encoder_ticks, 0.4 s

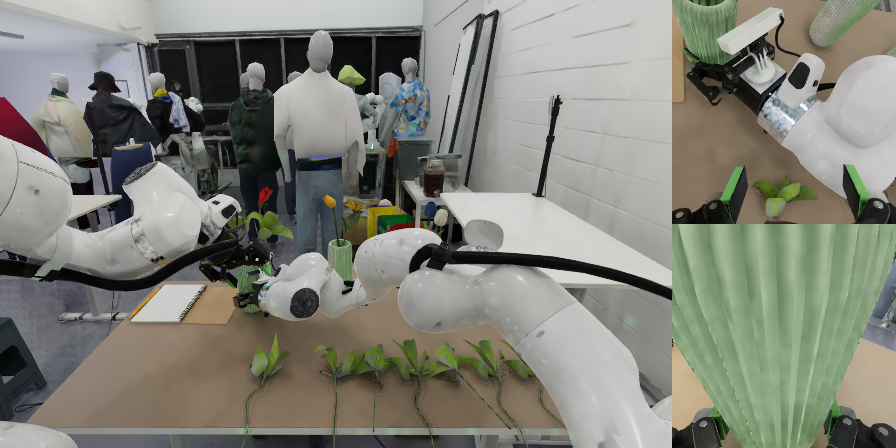R joints 32 63 18 -54 -133 169 121, 676 242 44, 75 56 -35, 60 -80 0, 73. L joints -6 -28 -18 -147 -40 151 6, 465 174 204, 42 -40 -81, -10 -91 40, 83. Camera -304 -32 606, 94 1 -33, 1 -100 -1
2407,2769,2254,1431,536,3971,3423,73,1975,1735,1840,370,1594,3766,2120,83

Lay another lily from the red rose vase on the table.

2407,2769,2254,1431,536,3971,3423,33,2082,1729,1688,363,1706,3959,2011,83
